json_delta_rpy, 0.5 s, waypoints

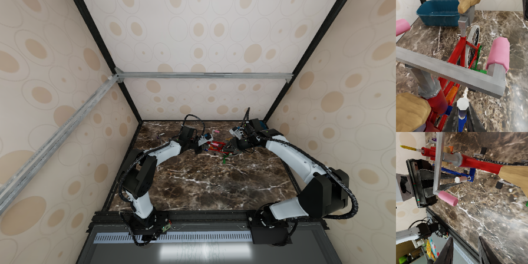R 310 -107 211, 13 73 -67, 12 -69 -72, 31. L 370 -10 149, 23 -81 -53, -97 -22 -9, 11. Camera -55 63 793, 65 -1 -76, -1 -100 1

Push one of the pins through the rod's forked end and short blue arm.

{"right": {"position": {"x": -0.1, "y": 0.2, "z": 0.1}}, "left": {"position": {"x": 0.5, "y": 1.1, "z": -5.6}, "grip": 0.00}}
